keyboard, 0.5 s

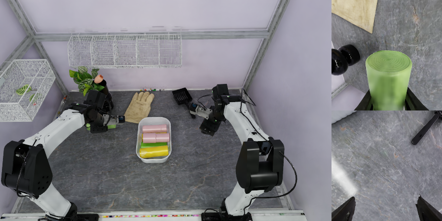R 187 720 503, -18 94 29, 49 -17 85, 79. L -301 735 517, -5 90 42, 10 43 -90, 40. Camera 871, 0 77 63, 100 1 0

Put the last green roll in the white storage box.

L> d63 r3 w6 k1 e2 x40
